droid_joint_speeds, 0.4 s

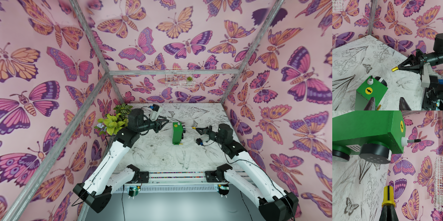R joints 18 45 36 -17 -24 -92, 255 -147 242, 65 65 -39, 39 15 91, 6. L joints -27 58 68 -28 34 -5, 237 77 387, 45 -86 -26, -82 -51 26, 28. Camera -114 77 889, 65 0 -76, -1 -100 0

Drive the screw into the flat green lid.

[0.43, 0.01, -0.14, 0.59, 0.20, 0.12, 1.00, -0.07, -0.09, -0.13, 0.11, -0.07, -0.50, 0.70]
